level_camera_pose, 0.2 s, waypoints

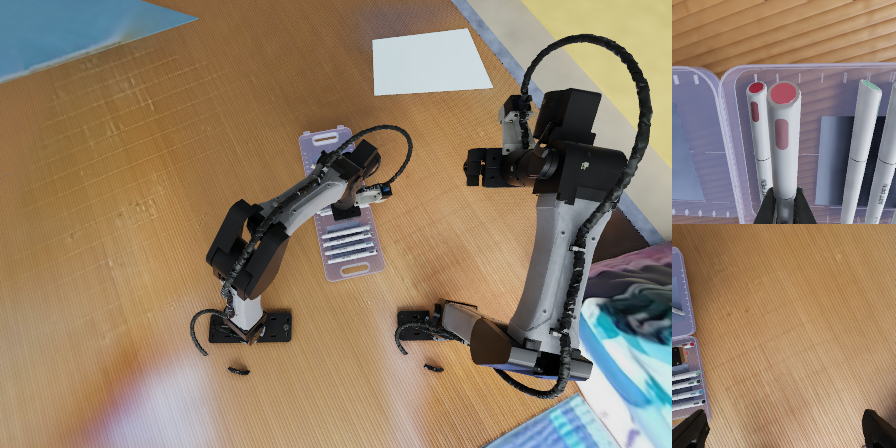R 292 578 296, 0 88 47, 100 -1 1, 93. L 20 827 305, 5 100 7, 19 6 -98, 11. Camera 878, 0 95 30, 100 0 0
R573645324500588547600499501093 L505707326505600507519506402011

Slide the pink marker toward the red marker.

L505709326503600505520504402003
